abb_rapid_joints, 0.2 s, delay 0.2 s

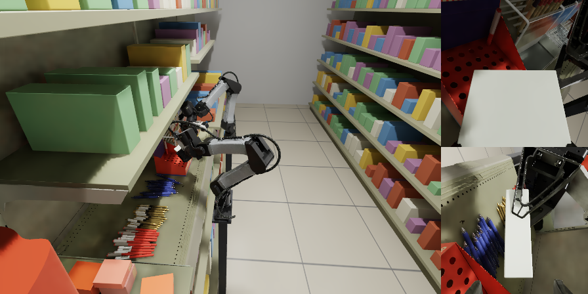R joints 38 82 44 10 -49 -93, 217 21 196, 0 95 -31, 31 29 90, 55. L joints -26 45 29 -17 32 -9, 204 116 178, 42 -78 -47, -67 -61 42, 70. Camera -51 1125 804, 7 -86 -51, -100 -8 0
T_ROB_R: MoveAbsJ [38.3,81.7,43.7,10.3,-48.6,-93.3], vmax, fine, tool0;
T_ROB_R: g_MoveTo 54.9;
T_ROB_L: MoveAbsJ [-25.6,45.2,28.5,-16.8,31.6,-9.4], vmax, fine, tool0;
T_ROB_L: g_MoveTo 69.5;

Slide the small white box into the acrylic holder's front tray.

T_ROB_R: MoveAbsJ [42.7,86.0,45.4,15.4,-43.2,-89.6], vmax, fine, tool0;
T_ROB_R: g_MoveTo 54.2;
T_ROB_L: g_MoveTo 64.2;
